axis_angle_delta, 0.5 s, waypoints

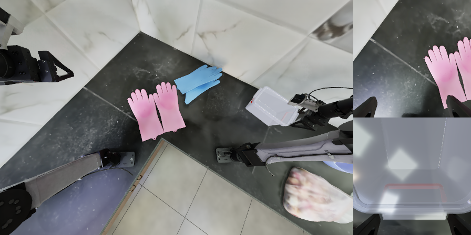R 165 -611 103, -1 1 -100, 69 -72 -1, 91. L 272 357 318, 47 0 -88, 3 -100 2, 92. Camera 55 5 566, 28 -3 -96, -4 -100 2

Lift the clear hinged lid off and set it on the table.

right position: -0.1 0.0 0.0; rotation: -0.46 0.85 -0.27 0.3; gripper: 6.0
left position: 0.0 0.0 0.0
